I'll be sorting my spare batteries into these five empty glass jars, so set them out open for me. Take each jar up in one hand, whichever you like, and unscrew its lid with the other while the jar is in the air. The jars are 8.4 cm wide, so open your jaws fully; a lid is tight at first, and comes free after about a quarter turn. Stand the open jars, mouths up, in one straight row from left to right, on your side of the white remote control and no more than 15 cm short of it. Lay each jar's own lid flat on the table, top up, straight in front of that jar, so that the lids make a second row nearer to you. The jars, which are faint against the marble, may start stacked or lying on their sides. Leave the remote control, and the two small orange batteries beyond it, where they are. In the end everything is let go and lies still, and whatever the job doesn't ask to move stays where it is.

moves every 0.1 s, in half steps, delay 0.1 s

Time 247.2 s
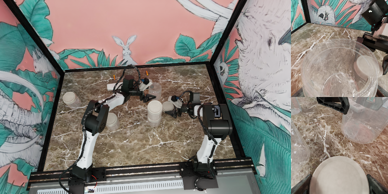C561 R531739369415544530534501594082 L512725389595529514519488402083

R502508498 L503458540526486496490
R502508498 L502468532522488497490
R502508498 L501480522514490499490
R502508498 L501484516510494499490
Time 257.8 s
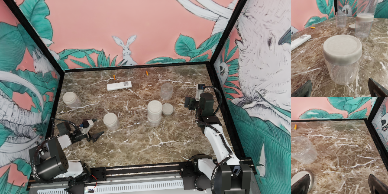C561 R568703369501553585600499499090 L431728333580525554555504417089

L508512495492498497500
L510518501492498501500
L526526508490496501500
L535532514486496499500
L540534527486492499500
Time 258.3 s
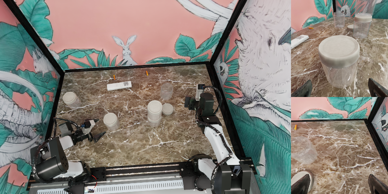C561 R568703369501553585600499499090 L435730333582525552553502416089

L537530543490488501500
R482492493500488500500 L534522554496486504500
R463486483498476500500 L532516560500484504500
R434448473504458498500 L520508557504484504500
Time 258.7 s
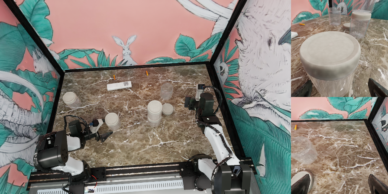C561 R567702369500552585600499500090 L444735335583526548551496414089

R410416464510444497500 L510500553506484504500
R391394457514434495500 L497496542506484504500
R381394448516428495500 L492496536506486504500
R365418445517424493500 L490498523504490502475
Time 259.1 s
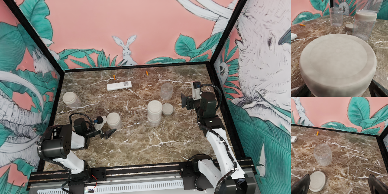C561 R555685365479542588597496525090 L448735340583526550553497415089

R356438442521424491500 L493498512502494502475
R340494437513424489500 L493500510502494502484
R336532433509424489500 L493500510502494502484
R336536433513428489500 L495478522506494502484
